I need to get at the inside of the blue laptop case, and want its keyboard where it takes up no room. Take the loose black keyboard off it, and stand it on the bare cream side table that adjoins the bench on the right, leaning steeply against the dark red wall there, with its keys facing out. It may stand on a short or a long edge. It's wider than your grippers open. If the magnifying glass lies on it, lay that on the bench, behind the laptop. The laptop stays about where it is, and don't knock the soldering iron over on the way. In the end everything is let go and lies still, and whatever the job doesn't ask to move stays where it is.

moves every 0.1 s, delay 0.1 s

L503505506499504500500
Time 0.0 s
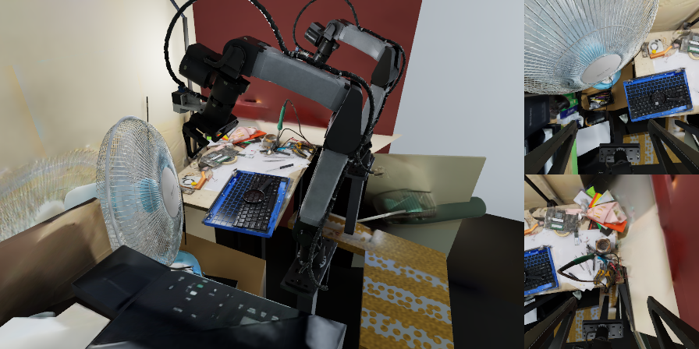C529 R545578582458588524548499588093 L459582423457587522542498591093

L506509512498508500500
L512517522497515499493
L516520527496519500493
L513513521497516501500
L513513522496517502495
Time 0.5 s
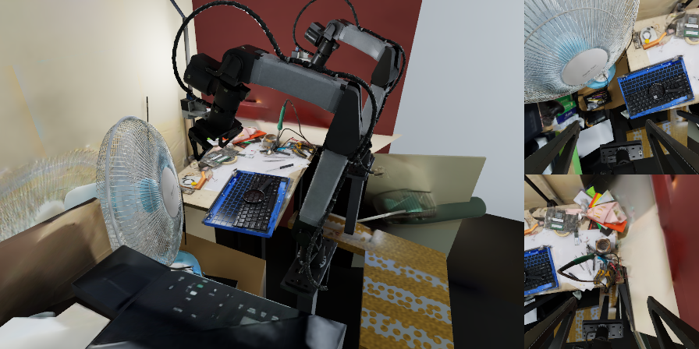C529 R545578582458588524548499588093 L463589430464590525555499583087

L513514525496519503495
L511513520497516502500
L513515522497518502495
L512516524496519502495
L511514520497516502500
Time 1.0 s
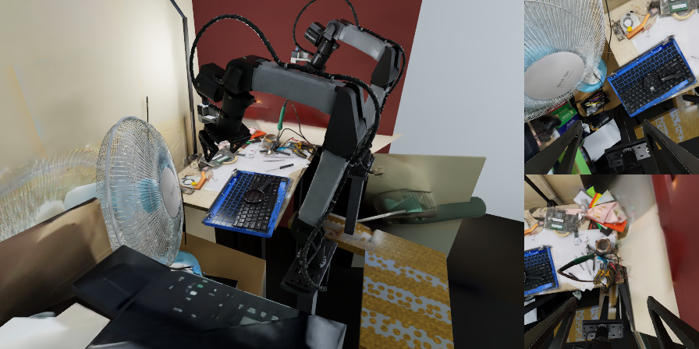C529 R545578582458588524548499588093 L469596440470591528574503568077

L513515523497518501500
L512518524496519501500
L510516520496516500500
L512520524496518500491
L512522526495519500491
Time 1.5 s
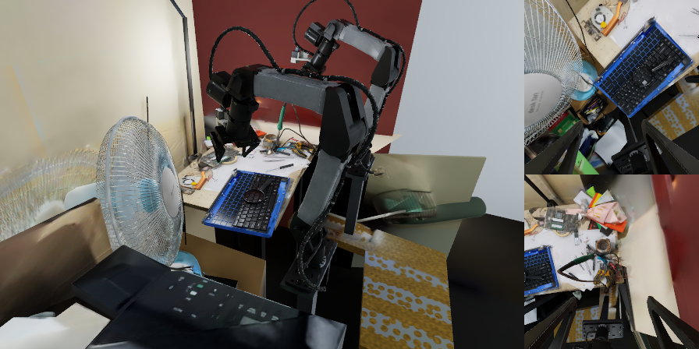C529 R545578582458588524548499588093 L474602449477592531586505550075

L510519520496516500495
L511521524496518499495
L512522525495519499500
L511519521496516499500
L514522524495518499500
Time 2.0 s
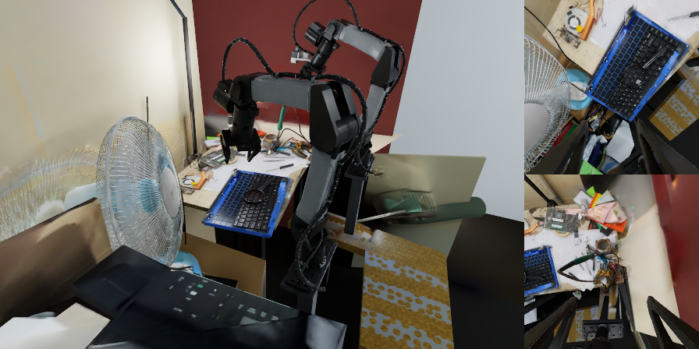C529 R545578582458588524548499588093 L479610459484594530595507530064

L514523524495519499500
L511519520496516499500
L514522522495518499491
L515523524495520499491
L512519520496517499495
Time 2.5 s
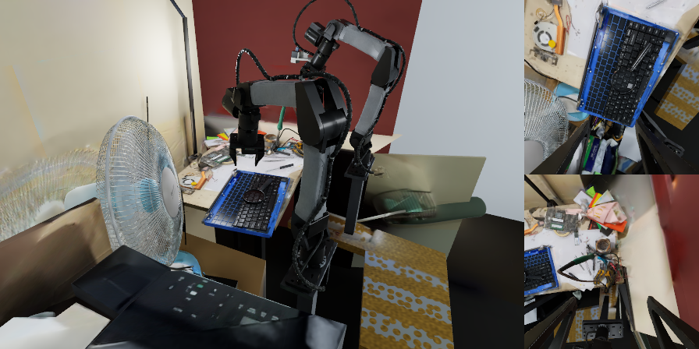C529 R545578582458588524548499588093 L485618469492596528600507506056

L514521523496519498495
L514520525496520498495
L512515522497517499500
L514516526497519498500
L515516529498521498500
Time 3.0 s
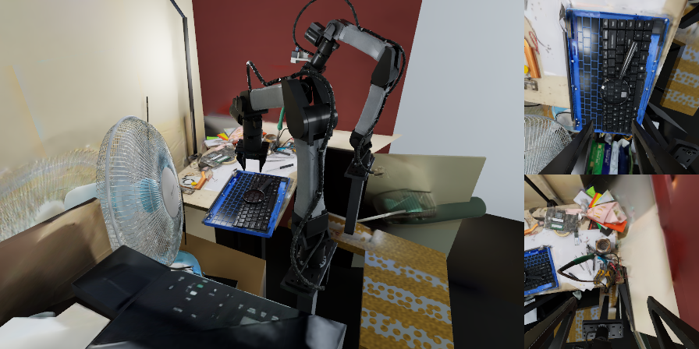C529 R545578582458588524548499588093 L490627477498598522599505485051

L512512524498517498500
L513517522498516498491
L512517517498514498491
L511518518498514498495
L510517517499512497500
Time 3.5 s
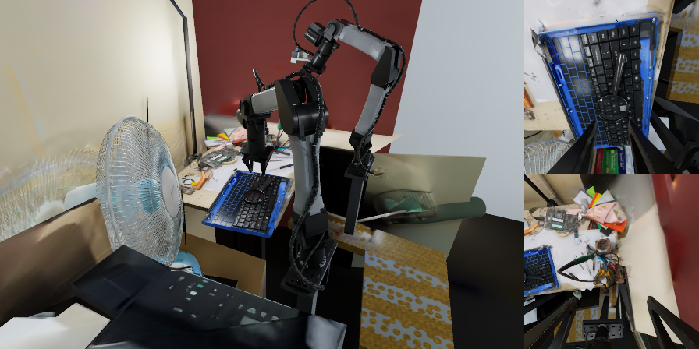C529 R545578582458588524548499588093 L494635486503598518593504464042

L509513514499510497500
L507510510500507497500
L506508508500506498500
L506508506500505498500
L506509504499504497500
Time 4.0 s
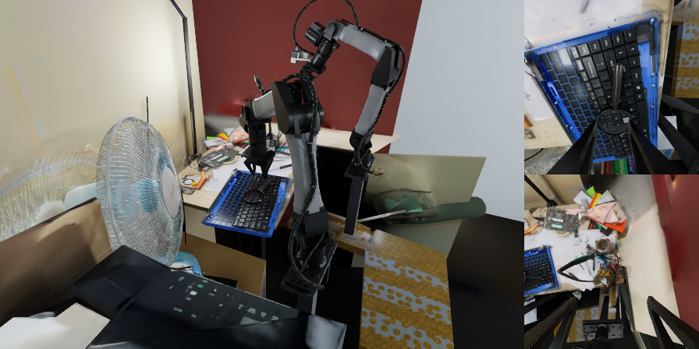C529 R545578582458588524548499588093 L496640489504598517590504457042

L506511502499503497500
L507512501498503497500
L507511500498503497500
L508510498498503496500
L507509496497502496500
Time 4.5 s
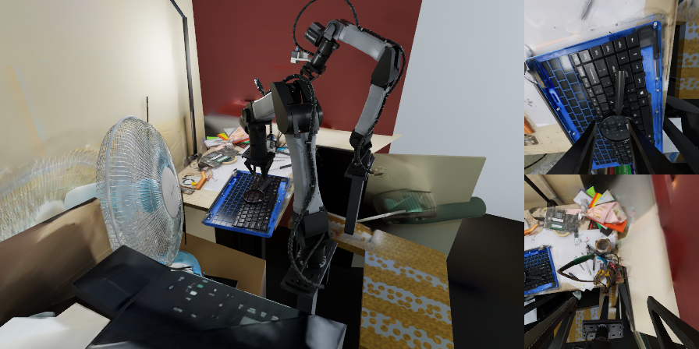C529 R545578582458588524548499588093 L496641491504598519589505455042

L507508495497502496500
L507508495497502496500
L507507495497502496500
L507507495497501496500
L507507495497501496500
L506504495497501497500
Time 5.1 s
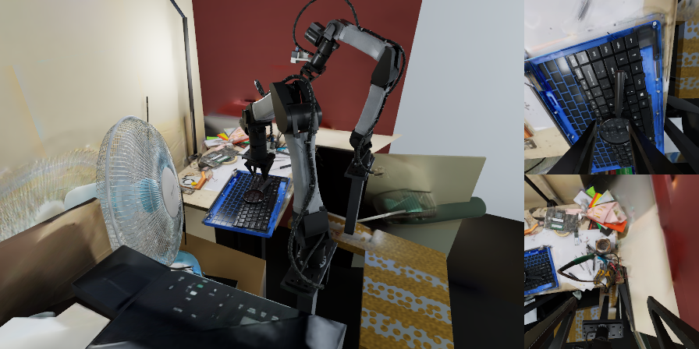C529 R545578582458588524548499588093 L496643491505598518589504454042

L504502496
L503500497
L501499499
hold
hold
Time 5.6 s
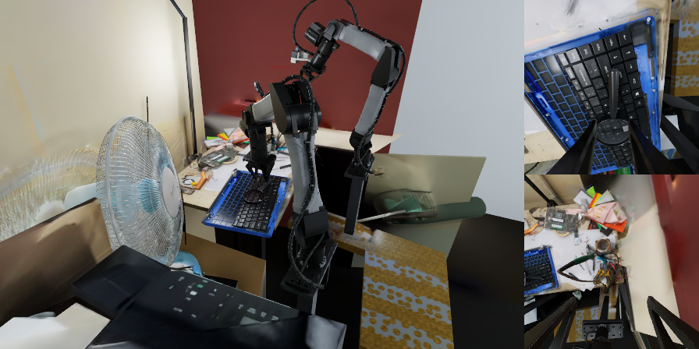C529 R545578582458588524548499588093 L498644490508598516588501453042

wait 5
L499499502
L499499502
L499499502
L499499501
L499499501
hold
hold
L500502501
L500505501
L501506501
L501509500
L502512498
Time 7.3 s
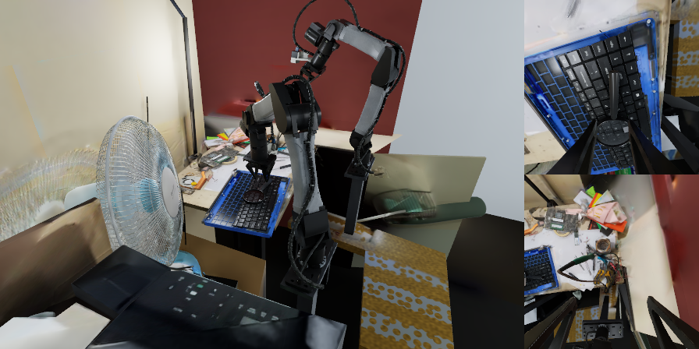C529 R545578582458588524548499588093 L498644491507598516588501453042

L503513497499501500500
L503515495
L502515496
L501513496
L501514496
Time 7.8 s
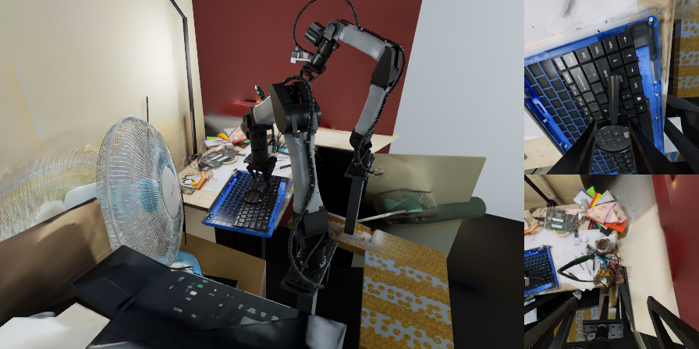C529 R545578582458588524548499588093 L498647491507598517588502452042

L501514496
L501513496
L501514496
L501515495
L501514495
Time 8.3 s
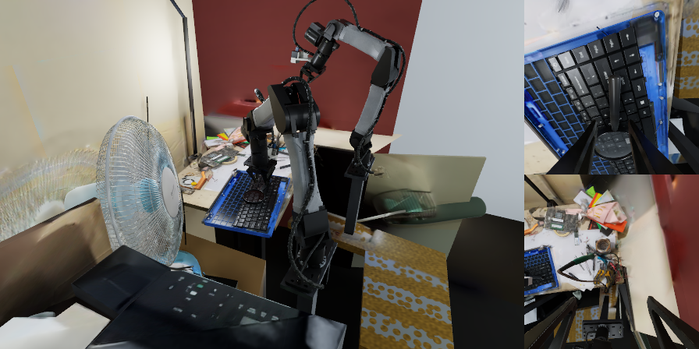C529 R545578582458588524548499588093 L498649491507598517588502452042

L502514495
L501514496
L501513495
L501514495
L501515495
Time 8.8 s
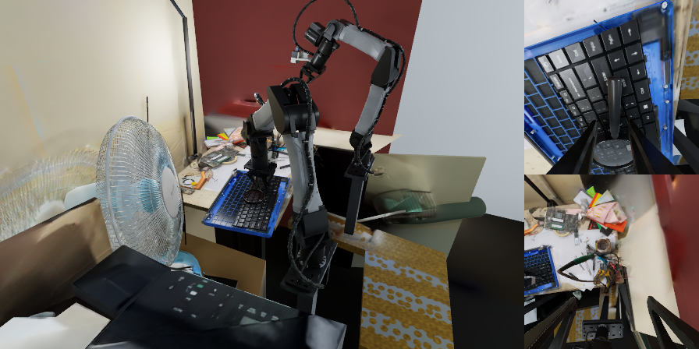C529 R545578582458588524548499588093 L498652491507598517588502452042

L501514495
L501514495
L502515495
L500500500500500500500
hold
L500499500
hold
L500499499
L501499497
L501499496499500500484
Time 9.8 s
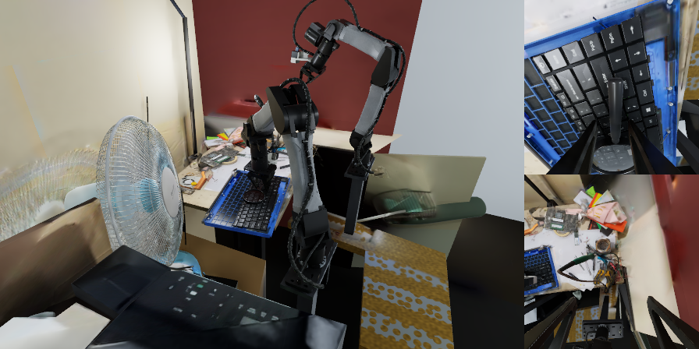C529 R545578582458588524548499588093 L498653491507598517588502452042

L502498494498500499484
L502498494498500500476
L501498495499499500484
L501498497499499500486
L500498497500499500492
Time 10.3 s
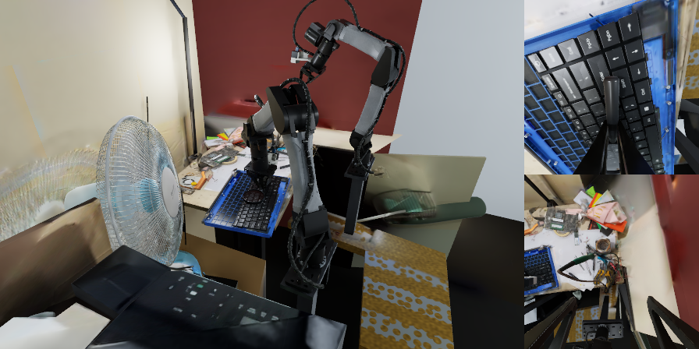C529 R545578582458588524548499588093 L498654491507598516588501452013

L500498497500500500493
L500498497500500500493
L500498497
L500497497500500500487
L501496497
L501488497
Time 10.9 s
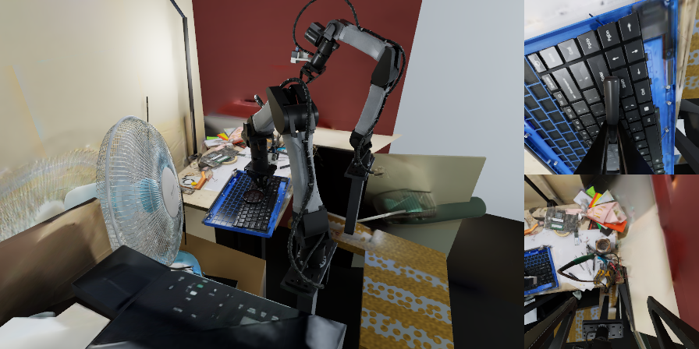C529 R545578582458588524548499588093 L498654491507598516588501452013

L501479497
L500467498
L499455503
L498457505
L499464502
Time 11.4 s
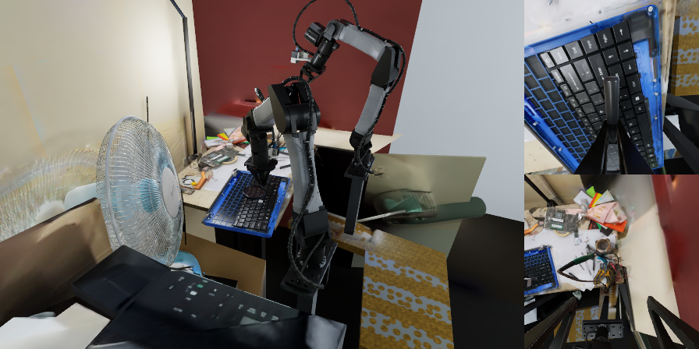C529 R545578582458588524548499588093 L498645491508598516588501452013

L500479498
L501488498
L500492500
L499491503
L498491504
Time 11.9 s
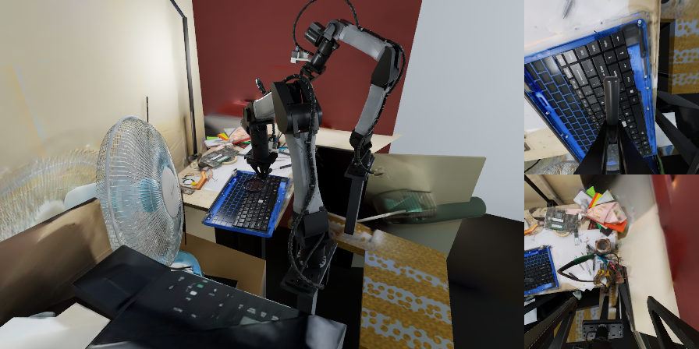C529 R545578582458588524548499588093 L499642489508599514588499452013

L498491504
L498492504
L499493503
L499495502
L500498501
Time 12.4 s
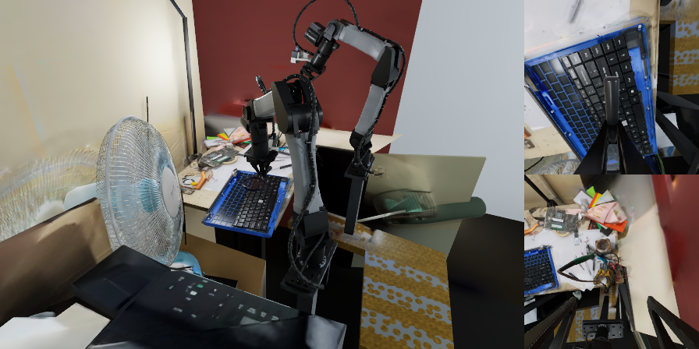C529 R545578582458588524548499588093 L499640490508598516588501452013

hold
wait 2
L489501502499498500490
L478501504499497500490
L465502507499495500490
L455509505498494499490
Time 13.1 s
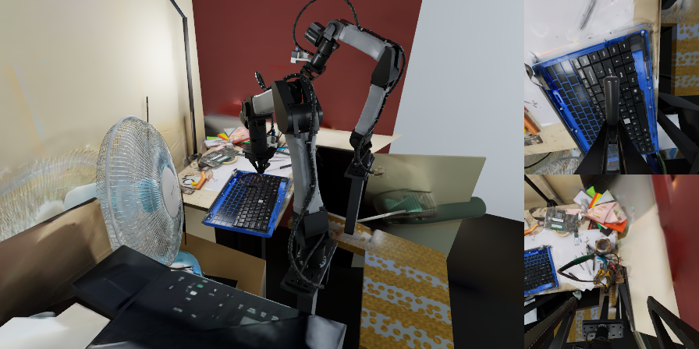C529 R545578582458588524548499588093 L494635493505598520588505454013

L454517502496493498490
L471518499495496497490
L473516500495497497490
L470514502496497497490
L462514505496495497490
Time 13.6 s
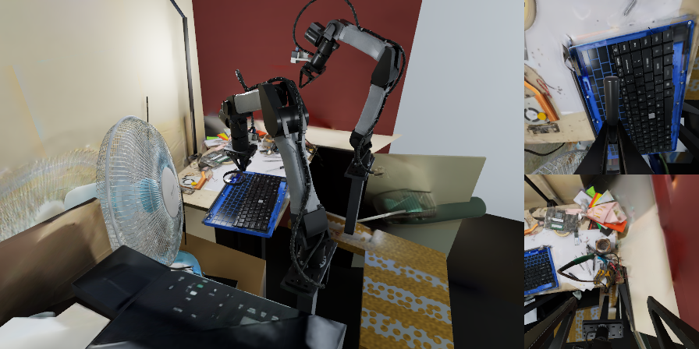C529 R545578582458588524548499588093 L480636495504598520591505460013

L456517502496494497490
L457519501495494496490
L459519501495494496490
L465527500495495496490
L473534498495496495490
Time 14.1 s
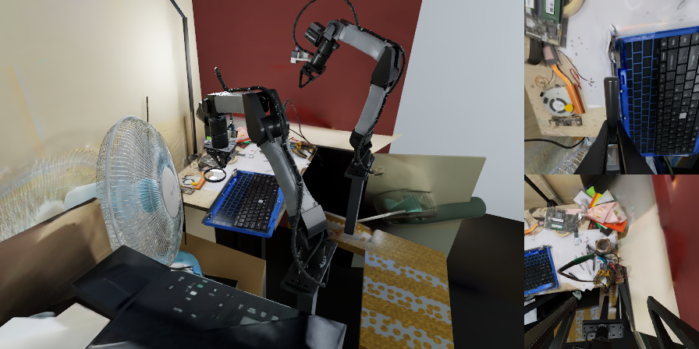C529 R545578582458588524548499588093 L459635500500598522595507468013

L481538496495497495490
L485537497495498495490
L487532499496498496490
L491525499497498497490
L495525498497499497490
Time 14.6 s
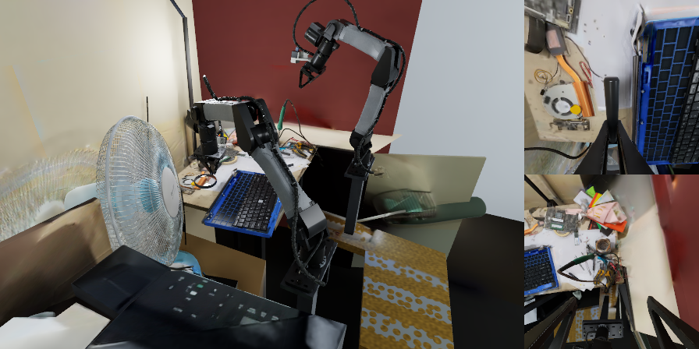C529 R545578582458588524548499588093 L453642500501598519596505471013

L498526496497499497490
L498529496497499497490
L498532497497499496490
L499534496497499496490
L499535496497499496490
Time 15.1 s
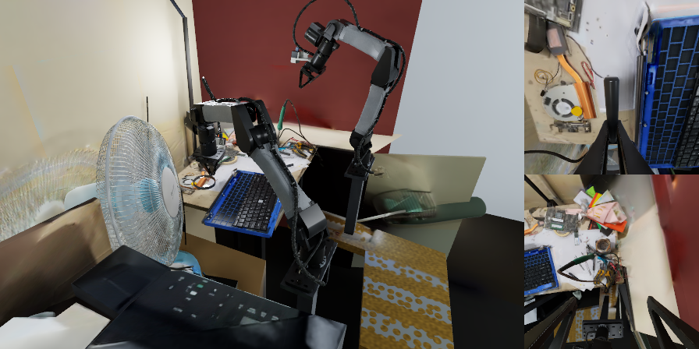C529 R545578582458588524548499588093 L452643500501598520596505471013

L499534496497499496490
L499530496497499496490
L499527496497499497490
L500526495497499496490
L500526495497499496490
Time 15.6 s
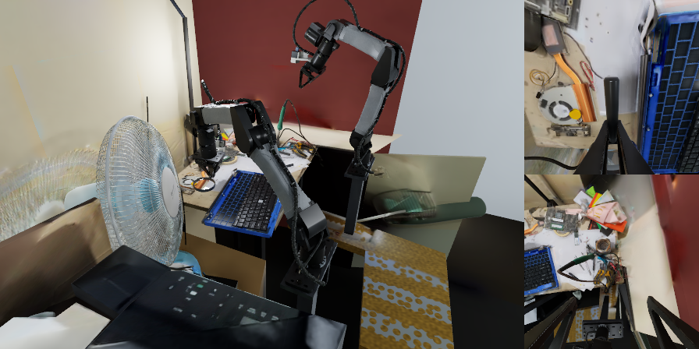C529 R545578582458588524548499588093 L451646500501598520596505471013

L501525495497499496490
L501523495497499496490
L502516497498499497490
L501506500
L500498502
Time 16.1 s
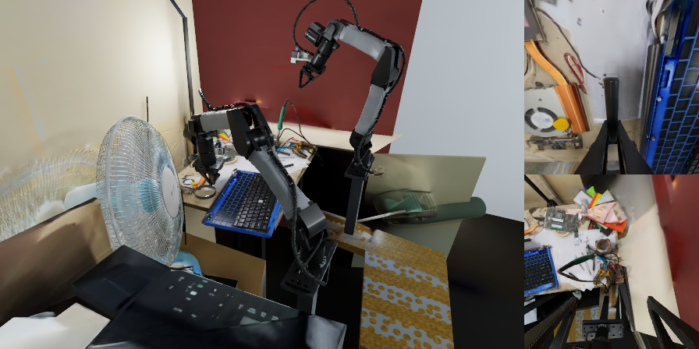C529 R545578582458588524548499588093 L452653499504599516596500472013

L500496502
L500496501
L500497501
L500497501
L500497501
L500497501
L500497501
L500497501
L500497500
L500497500
L500497501
L500497500
L500497500
L500497500
L500497501
L500497500
L500500500
L500502500
L500505500
L500507500
L500509500
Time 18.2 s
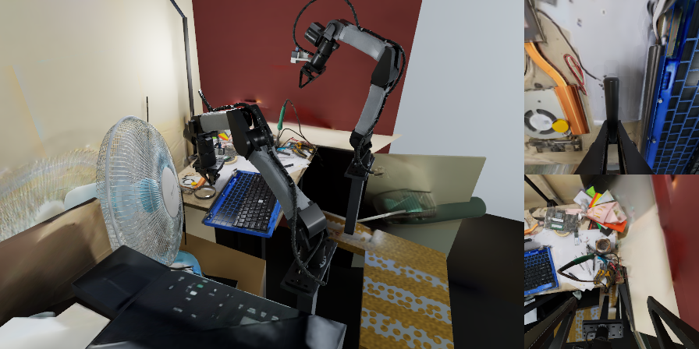C529 R545578582458588524548499588093 L452653499504598517596500472013

L500510500
L500511500
L500512500
L500513500
L500513500
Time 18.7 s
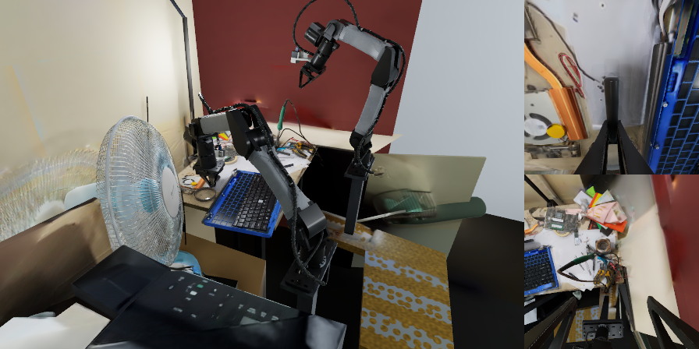C529 R545578582458588524548499588093 L451655499504598517596501472013

L501515499
L501516499
L500500500500500500490
L500500500
hold
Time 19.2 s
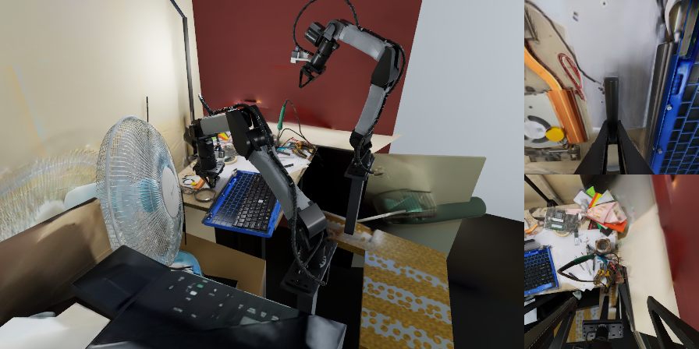C529 R545578582458588524548499588093 L451656499504598518596501472013

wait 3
L500500500500500500514
L500500500500500500506
L500496500500500500514
L500492500500500500506
L502481498501500501507
L504472495
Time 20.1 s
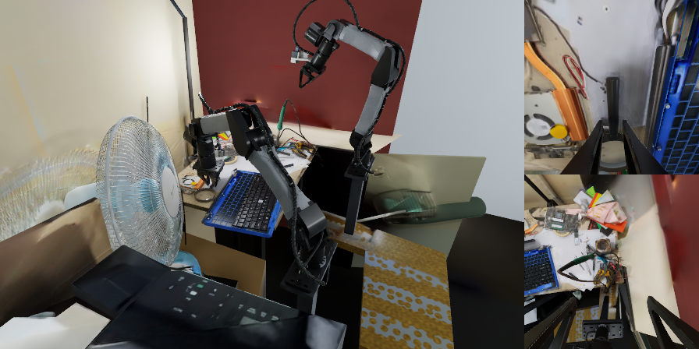C529 R545578582458588524548499588093 L451655500503598518596502472028

L510460488504500503500
L514450483506501506500
L514455483507501506500
L507465490507501507500
L501486496505501504500
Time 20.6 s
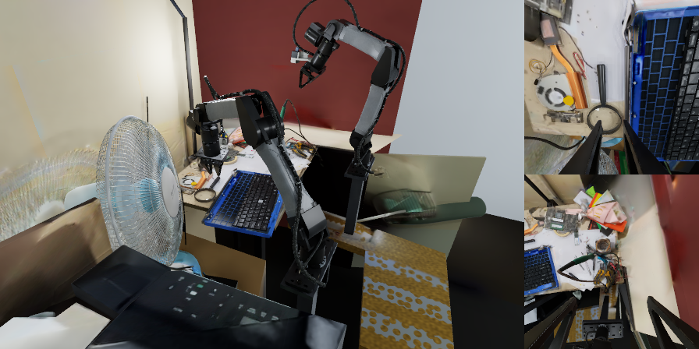C529 R545578582458588524548499588093 L455636494498597524596509473029

L500503498
L500510499
L499509499
L500509498
L500508498
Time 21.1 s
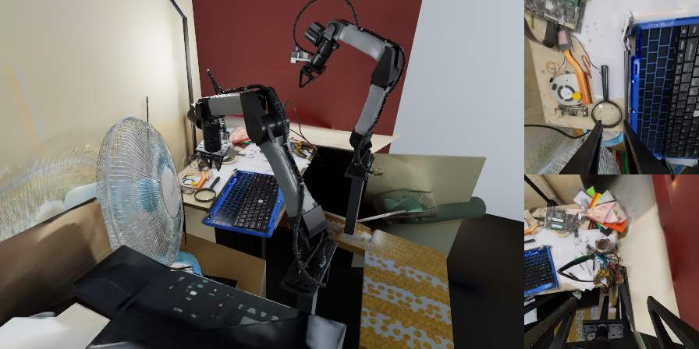C529 R545578582458588524548499588093 L456635494497596526596511473029

L500507498
L498503499
L498502500
hold
hold
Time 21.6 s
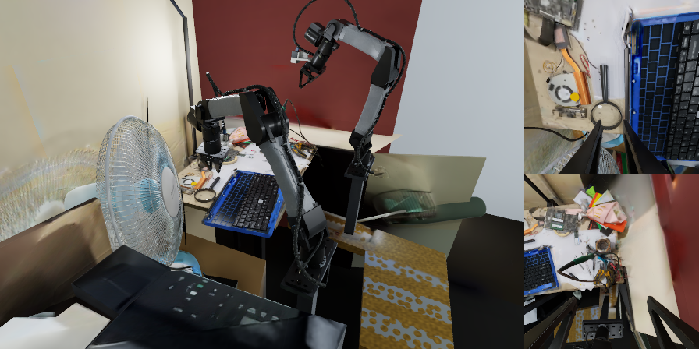C529 R545578582458588524548499588093 L455637494497596526596511472029

L501502499
L501502499
hold
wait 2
R499505489497501502500 L504502490498499501500
R498509479495501504500 L507503480497498501500
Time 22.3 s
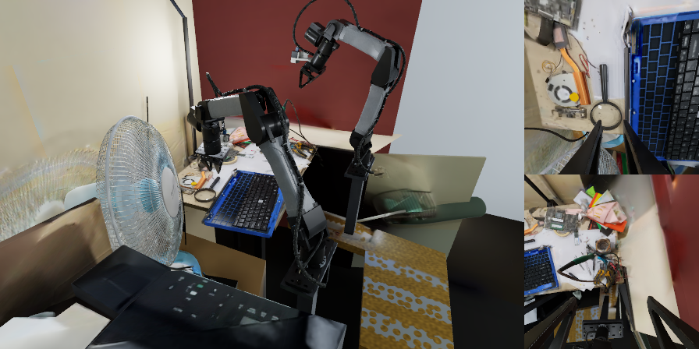C529 R545578582458588523548500588093 L456638494497597526595510472029

R498513467492502507500 L510502469496497503490
R495510459491502510500 L508494465496496506490
R493509457490504512500 L505490464497495508494
R492504470493504511500 L500489477499496508500
R492505472492505511495 L500493475498496507493
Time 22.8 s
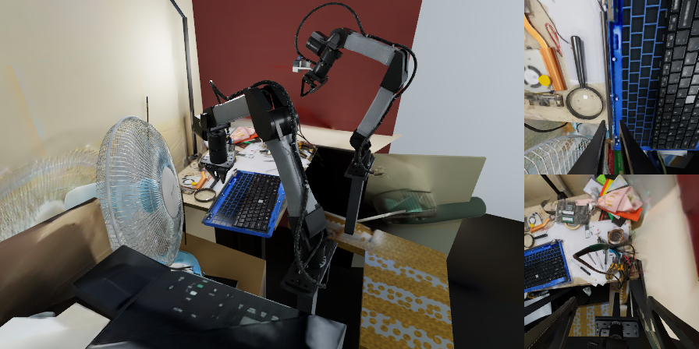C529 R545586567455588514549511587093 L463641479497598519596507474019

R491507470491505511495 L502497472497496507493
R491511461489504512500 L506500463495495507500
R492504471492504510500 L502496473496496506500
R491503472491505511500 L500495474497496507495
R490505470491506512500 L501498472496496507495
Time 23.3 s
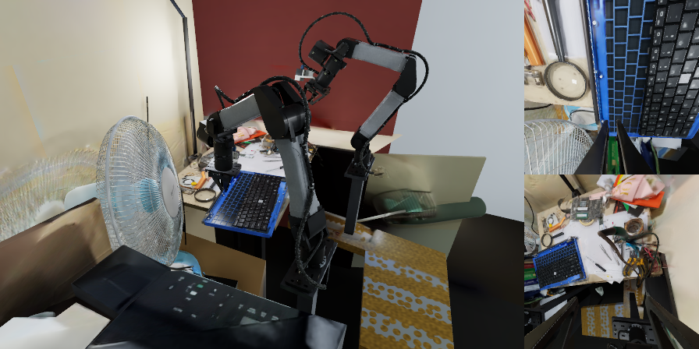C529 R544591556449586507550523584089 L465642469494599515597510477011

R491511461489505512500 L508502461494495506500
R493505473492505510500 L503498472496496506500
R490502476492507511495 L501503475497497507500
R489504475491508511495 L500510476497497507500
R490510466490507511500 L504518469495497506500
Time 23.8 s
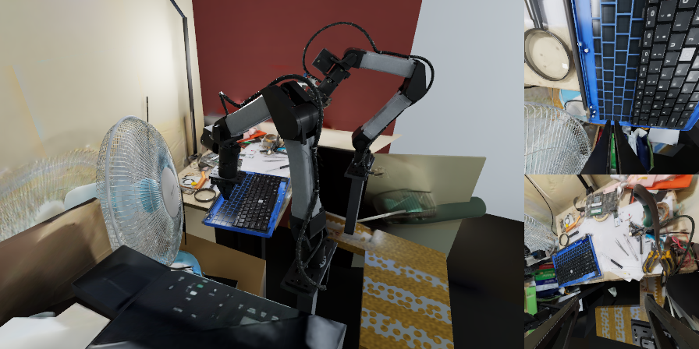C529 R543598540441581497548538579085 L470645457490599510597512480006

R491504477492507510500 L500512478496497505500
R489502479492509511500 L495508489498498506493
R488503476491510512500 L491507497500499506493
R489508467490509512500 L493511497500499506500
R490502478492508511500 L494508497499499504500
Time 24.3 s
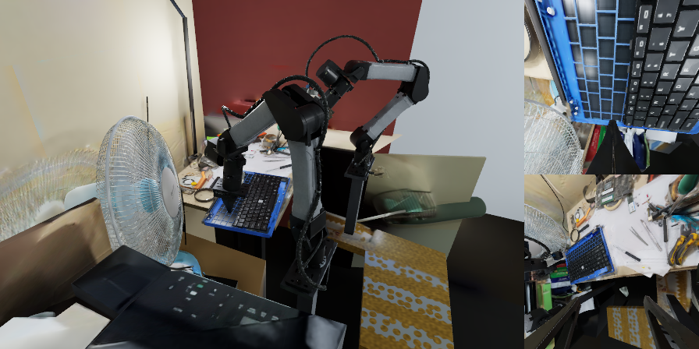C529 R543604527437577490547548574085 L471651451488599507598513482000

R487499480491511512500 L494503498499499504500
R485500477490511513500 L493499499499499504500
R487505467489509514500 L495500498498499503500
R488500478490509512500 L496500497498499502500
R486498479489511513494 L497500497
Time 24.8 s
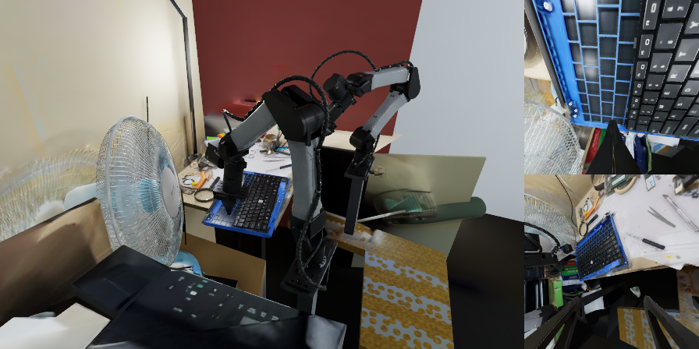C529 R542611514432571484544558568085 L471653451486599508597515482000

R485497475488511514494 L497500497
R487504465487510514500 L498500498
R488499476489509512500
R485498477488511512500
R485497473487511513500
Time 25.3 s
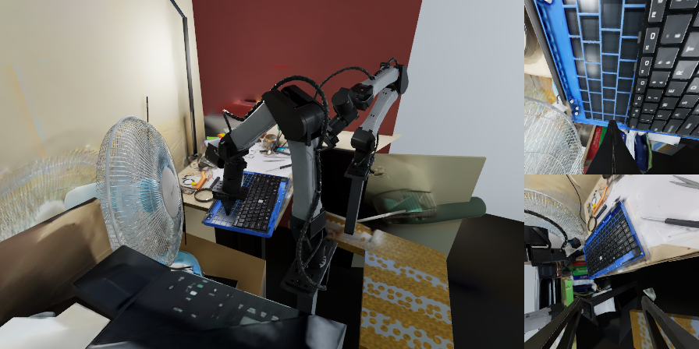C529 R541617502425563481543569559079 L470653450484599506597516482000

R487501464486509515500
R488496474488508513500
R487496475486509513500
R486493472484509514500
R488498462484508515500
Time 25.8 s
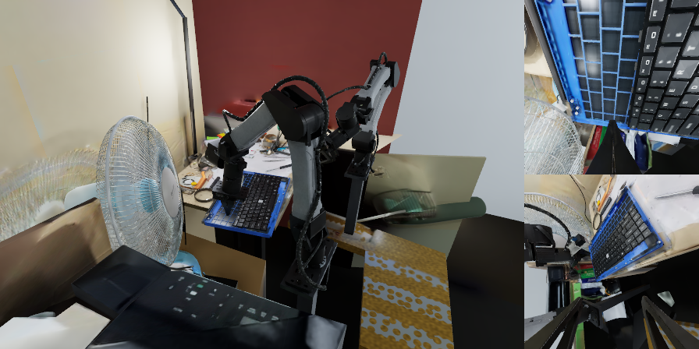C529 R539623489418554478538578550079 L470653450484599506597516483000

R490497473487507512500
R489493472485508513494
R489492470483509514494
R491500461483508513500
R492496473486507511500
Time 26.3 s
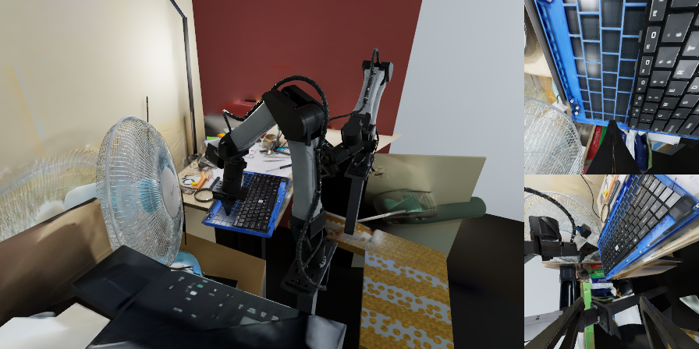C529 R537630477414545477533585542074 L470653450484599506597516483000

R490490472483507512500
R489487467481507514500
R490495458482507514500
R492491468484506511500
R492490472483506511500
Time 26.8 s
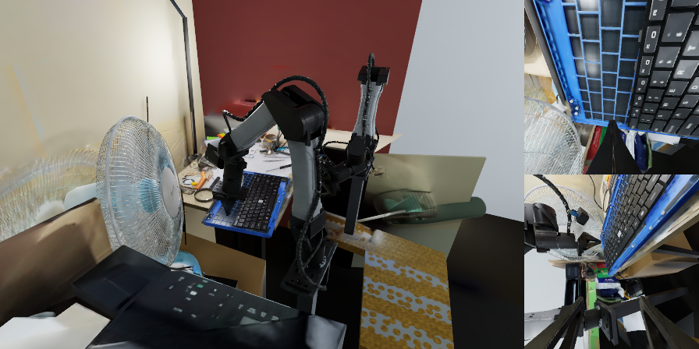C529 R536637465410536475527591532074 L470653450484599506597516482000

R492491476484507511500
R493500475487506509500
R496502478489505508500
R496497483489505507500
R496493488490504506500
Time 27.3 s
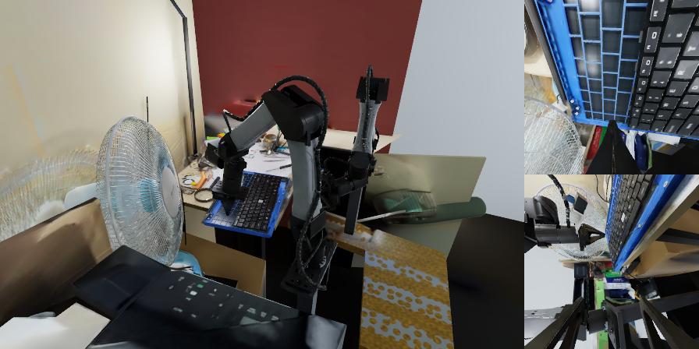C529 R534641456407525475520596521074 L470653450484599506597516483000

R497496492493504505500
R498498495494504504500
R498502495496503504500
R499503496496503503500
R499503496497503503500
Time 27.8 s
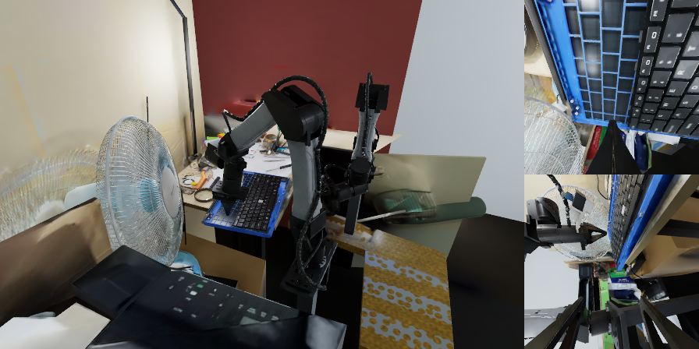C529 R534643453405521475517597515074 L470653450484599506597516483000

R499502495497502503500
R500501496497502503500
R500499497498502503500
R500497498498502502500
R500496498499502502500
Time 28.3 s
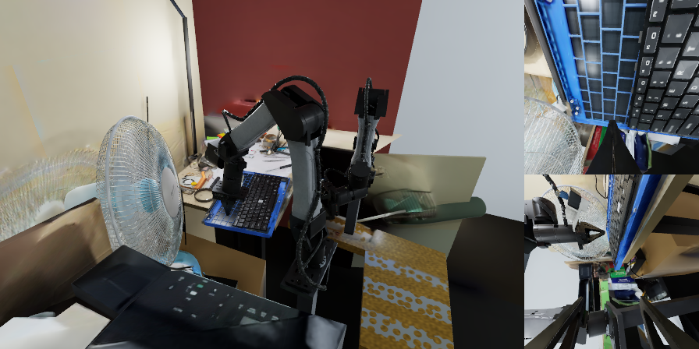C529 R533645452405519475516598513074 L470653450485599506597516483000

R500496499499502502500
R500497499
R500498499
hold
hold
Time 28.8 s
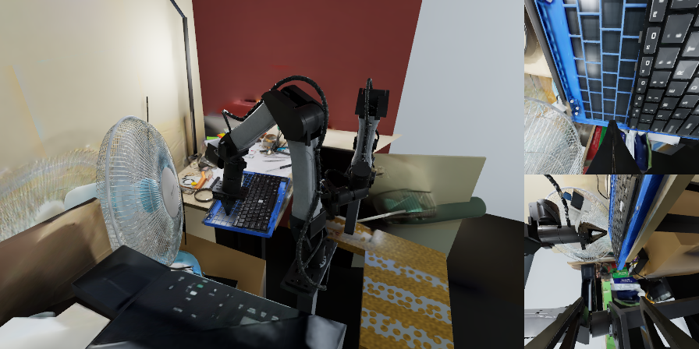C529 R533644451405517476515598511074 L470653450485599506597516483000

hold
hold
hold
L499503501500502500500
L499505501
L498507501
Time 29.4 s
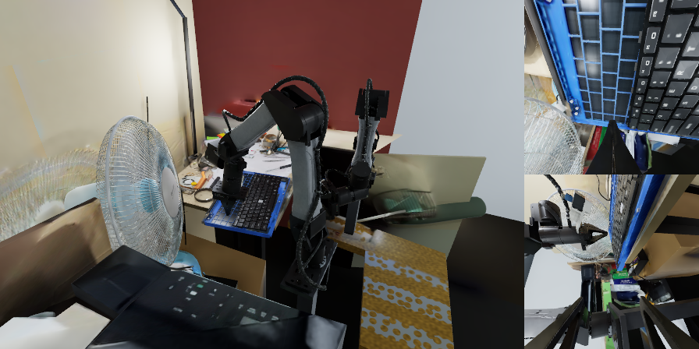C529 R533644451404517476515598512074 L470653450485599506597516483000

L497508502
L497508502501503501500
L498509502501503501500
L499510501
L501512500
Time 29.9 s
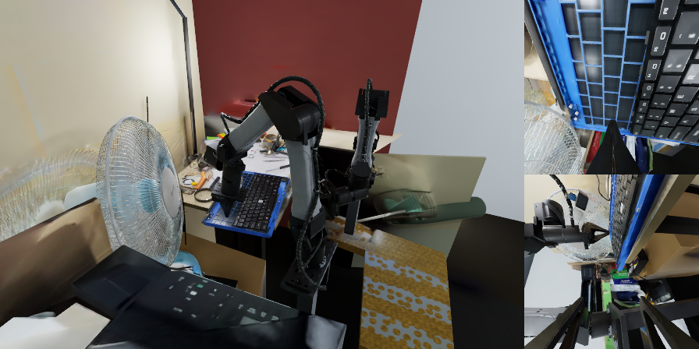C529 R533644451404517476515598512074 L469655451485599506597516482000

L502513498
L503513497
L503513498
L500500500500500500500
hold
L500499500
hold
L506500498
L513502495499499500500
L523502492499496500500
